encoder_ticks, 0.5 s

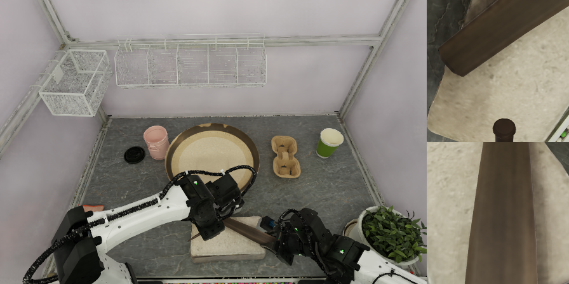R joints 45 38 15 -22 -14 -13, 133 -111 81, 31 66 -69, 90 -43 -1, 31. L joints -58 87 71 -66 -1 4, 157 60 140, 7 -9 -99, -88 -47 -2, 9. Camera -115 37 877, 63 1 -78, -1 -100 -2
2566,2485,2221,1802,1893,1895,31,1388,3038,2852,1293,2038,2099,9

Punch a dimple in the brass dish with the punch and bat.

2571,2482,2398,1619,1909,1906,0,1558,2883,2830,1377,2111,2228,0
